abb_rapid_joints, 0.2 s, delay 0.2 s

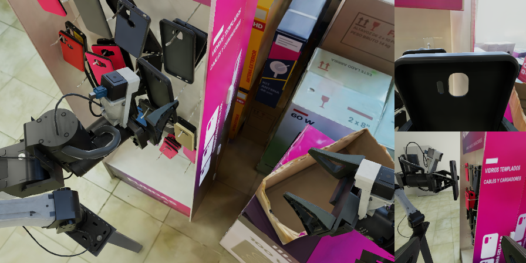R joints 9 76 50 40 -77 18, 281 -100 348, 6 100 5, 100 -6 -6, 92. L joints -40 43 46 -4 -28 0, 274 184 362, 98 -21 -2, -21 -98 0, 74. Camera 65 -33 809, 37 24 -90, 54 -84 0
T_ROB_R: MoveAbsJ [9.0,75.9,50.4,40.4,-77.4,18.1], vmax, fine, tool0;
T_ROB_R: g_MoveTo 91.8;
T_ROB_L: MoveAbsJ [-39.7,42.7,45.5,-4.1,-27.5,-0.5], vmax, fine, tool0;
T_ROB_L: g_MoveTo 73.9;

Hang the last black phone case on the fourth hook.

T_ROB_R: g_MoveTo 92.2;
T_ROB_L: MoveAbsJ [-35.3,47.4,47.1,1.1,-34.2,0.2], vmax, fine, tool0;
T_ROB_L: g_MoveTo 59.7;
